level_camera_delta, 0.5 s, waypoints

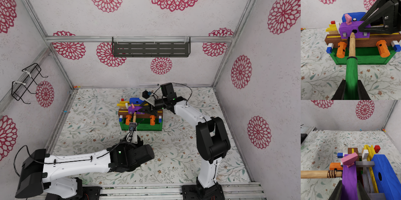R -60 666 493, -93 36 4, 3 -3 100, 22. L -92 679 341, -3 44 90, 100 9 -1, 20. Camera 881, -1 77 64, 100 1 0

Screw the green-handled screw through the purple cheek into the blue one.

R499500500501500500478 L505498507500501497480
